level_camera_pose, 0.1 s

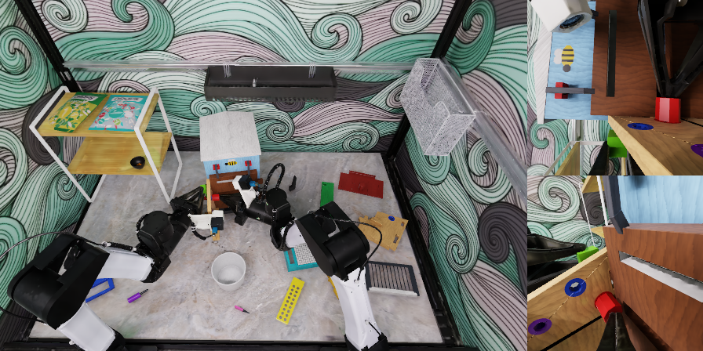R -124 736 535, -92 0 40, 39 13 91, 0. L -185 692 524, 39 -1 92, 1 100 1, 15. Camera 885, 0 76 65, 100 0 0
R469684384408500540539513591000 L454673381539499592501600501015

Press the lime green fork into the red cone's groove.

L454674381539499592501600501000
